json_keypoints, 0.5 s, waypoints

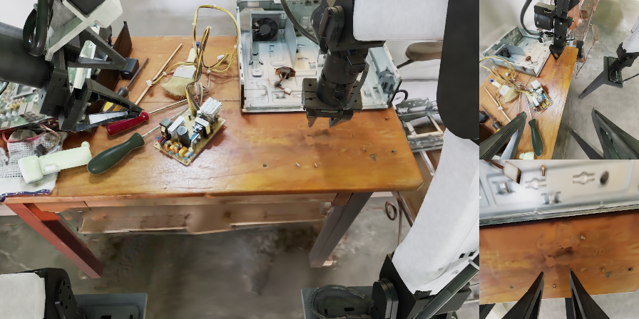R 361 -188 51, 13 -3 -99, -8 -100 2, 35. L 249 130 251, 24 -78 -58, -95 -31 2, 91. Camera -82 0 548, 58 -4 -81, -4 -100 2
{"right": {"points": [345.0, -184.4, 170.0, 363.2, -160.6, 50.6, 358.7, -215.1, 51.6]}, "left": {"points": [219.5, 223.1, 320.5, 195.9, 112.5, 252.1, 301.4, 146.6, 250.4]}}

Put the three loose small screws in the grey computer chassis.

{"right": {"points": [291.3, -172.0, 171.0, 297.1, -145.2, 50.9, 289.2, -200.6, 51.2]}, "left": {"points": [220.4, 223.0, 321.0, 195.6, 112.4, 252.5, 302.2, 146.2, 250.7]}}
